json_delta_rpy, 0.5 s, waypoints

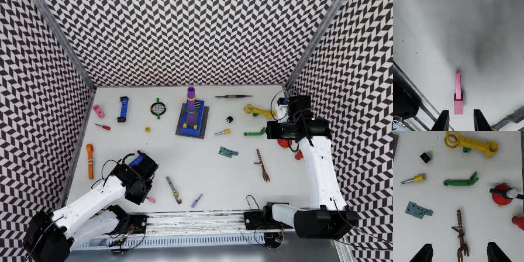R 298 -315 246, 46 0 -89, 1 -100 0, 59. L 109 216 62, 1 0 -100, 90 -43 1, 28. Camera -92 19 943, 49 -3 -87, -3 -100 2

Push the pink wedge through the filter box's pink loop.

{"right": {"position": {"x": 0.0, "y": 0.2, "z": 0.1}, "grip": 0.63}, "left": {"position": {"x": -2.9, "y": 0.6, "z": -48.0}, "rotation": {"roll": 0.6, "pitch": 0.6, "yaw": -0.1}, "grip": 0.28}}
